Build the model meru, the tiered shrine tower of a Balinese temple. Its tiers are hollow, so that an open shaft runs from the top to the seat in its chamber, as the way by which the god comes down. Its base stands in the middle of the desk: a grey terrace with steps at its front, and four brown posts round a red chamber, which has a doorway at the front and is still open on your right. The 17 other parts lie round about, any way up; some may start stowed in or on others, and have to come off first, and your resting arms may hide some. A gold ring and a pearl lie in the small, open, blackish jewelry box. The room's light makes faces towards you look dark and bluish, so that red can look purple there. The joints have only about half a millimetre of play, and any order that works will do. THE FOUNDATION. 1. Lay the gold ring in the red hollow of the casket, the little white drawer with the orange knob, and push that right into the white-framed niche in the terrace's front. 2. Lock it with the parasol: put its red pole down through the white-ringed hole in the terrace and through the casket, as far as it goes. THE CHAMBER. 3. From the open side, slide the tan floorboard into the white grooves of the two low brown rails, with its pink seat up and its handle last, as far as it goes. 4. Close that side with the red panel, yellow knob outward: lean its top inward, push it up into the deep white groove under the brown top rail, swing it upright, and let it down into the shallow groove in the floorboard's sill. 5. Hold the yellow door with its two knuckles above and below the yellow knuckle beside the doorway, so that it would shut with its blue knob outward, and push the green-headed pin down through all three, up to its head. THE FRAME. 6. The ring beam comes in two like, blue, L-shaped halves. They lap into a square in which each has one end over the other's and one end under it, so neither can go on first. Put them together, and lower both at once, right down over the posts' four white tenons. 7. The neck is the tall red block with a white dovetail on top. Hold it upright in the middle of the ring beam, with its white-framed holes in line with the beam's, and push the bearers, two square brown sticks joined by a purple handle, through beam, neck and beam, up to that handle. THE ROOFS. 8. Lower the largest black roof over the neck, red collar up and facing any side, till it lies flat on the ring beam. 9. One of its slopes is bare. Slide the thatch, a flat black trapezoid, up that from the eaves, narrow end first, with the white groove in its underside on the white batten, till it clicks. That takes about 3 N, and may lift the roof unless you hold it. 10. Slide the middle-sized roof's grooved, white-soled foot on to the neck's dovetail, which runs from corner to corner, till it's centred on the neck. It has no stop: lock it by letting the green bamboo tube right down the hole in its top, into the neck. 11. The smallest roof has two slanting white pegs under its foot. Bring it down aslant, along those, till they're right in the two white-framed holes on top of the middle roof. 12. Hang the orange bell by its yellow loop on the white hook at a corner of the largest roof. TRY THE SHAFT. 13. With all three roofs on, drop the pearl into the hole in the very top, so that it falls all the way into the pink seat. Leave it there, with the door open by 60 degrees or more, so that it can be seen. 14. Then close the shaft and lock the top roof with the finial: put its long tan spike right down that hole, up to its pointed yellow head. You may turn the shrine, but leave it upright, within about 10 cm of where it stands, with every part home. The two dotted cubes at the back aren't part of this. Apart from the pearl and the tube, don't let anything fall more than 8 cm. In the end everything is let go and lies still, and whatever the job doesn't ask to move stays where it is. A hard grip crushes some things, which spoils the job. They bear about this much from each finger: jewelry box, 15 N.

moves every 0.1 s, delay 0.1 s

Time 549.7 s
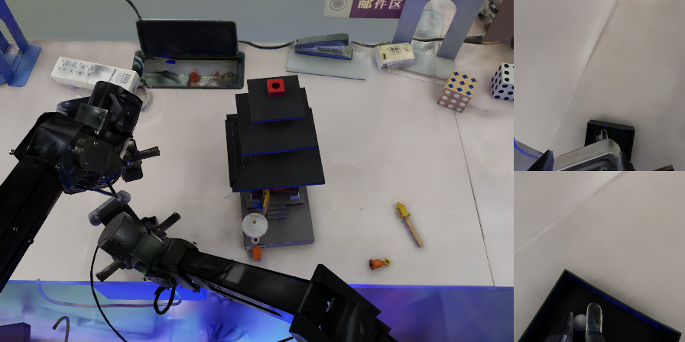C562 R435714332452571551574500568009 L434668340477589540595511530042

L473494493501509489500
L475492492504511491500
L474492490507514491500
L480492493507511493500
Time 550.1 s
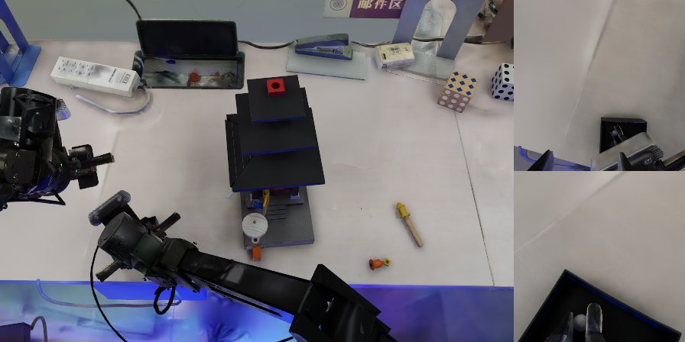C562 R435714332452571551574500568009 L421665336494588547598496520042

L483491493510512495500
L481492490513514495500
L477488487517514498500
L483488489517514500500
